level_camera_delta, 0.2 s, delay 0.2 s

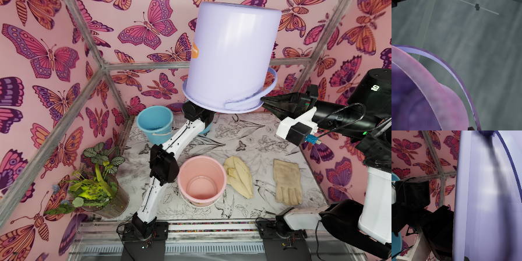R 163 259 302, -88 8 47, 2 -98 20, 7. L 124 255 426, 56 -78 -27, 39 -3 92, 14. Camera 858, -2 77 64, 100 2 0

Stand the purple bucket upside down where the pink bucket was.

R497500506500500500493 L513512515495499504546
